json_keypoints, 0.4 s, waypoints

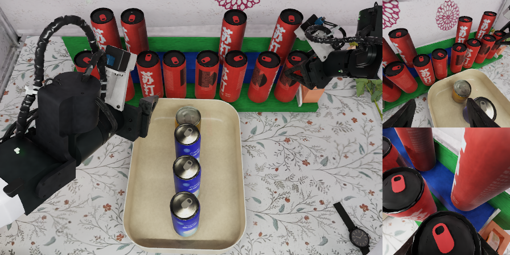R 502 -258 149, 53 55 -65, 73 -68 1, 55. L 338 103 249, 82 -39 -42, -43 -90 0, 66. Camera -5 8 700, 52 -1 -86, 0 -100 1
{"right": {"points": [438.4, -323.9, 226.4, 474.1, -231.9, 148.4, 529.0, -283.2, 149.2]}, "left": {"points": [239.9, 150.1, 299.5, 319.9, 64.4, 249.3, 356.8, 142.5, 249.1]}}

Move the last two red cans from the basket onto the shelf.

{"right": {"points": [438.4, -323.9, 226.3, 489.1, -246.0, 148.6, 513.8, -269.0, 149.0]}, "left": {"points": [240.4, 149.9, 300.4, 321.0, 64.4, 251.0, 357.7, 142.4, 250.9]}}
